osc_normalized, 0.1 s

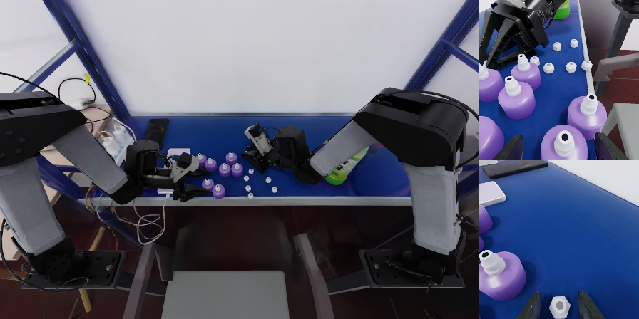R 352 -19 15, 52 75 -40, 82 -57 1, 33. L 227 106 28, 8 -94 -33, -100 -9 0, 60. Camera -83 4 550, 60 0 -80, 0 -100 -1

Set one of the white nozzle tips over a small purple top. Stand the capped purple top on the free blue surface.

[0.000, 0.000, 0.000, 0.000, 0.000, 0.000, 0.30, 0.000, 0.000, 0.000, 0.000, 0.000, 0.000, -0.31]
